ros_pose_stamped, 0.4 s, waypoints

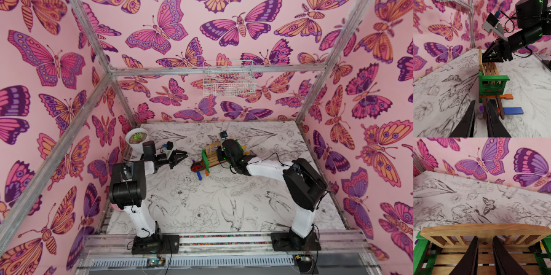R 434 -4 128, 82 28 -50, 33 -95 0, 24. L 385 187 134, 29 -95 -12, -96 -29 0, 19. Camera -125 71 887, 64 0 -77, -2 -100 -2
right_pose: {position: {x: 0.4340, y: -0.0038, z: 0.1279}, orientation: {x: -0.853, y: -0.143, z: -0.495, w: 0.083}}
right_gripper: {position: 0.0236}
left_pose: {position: {x: 0.3853, y: 0.1874, z: 0.1335}, orientation: {x: 0.602, y: -0.445, z: 0.534, w: 0.394}}
left_gripper: {position: 0.0187}

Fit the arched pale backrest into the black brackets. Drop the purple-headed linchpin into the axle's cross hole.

right_pose: {position: {x: 0.4321, y: -0.0050, z: 0.1259}, orientation: {x: -0.854, y: -0.143, z: -0.493, w: 0.084}}
right_gripper: {position: 0.0398}
left_pose: {position: {x: 0.3751, y: 0.1981, z: 0.1324}, orientation: {x: 0.644, y: -0.408, z: 0.532, w: 0.368}}
left_gripper: {position: 0.0186}
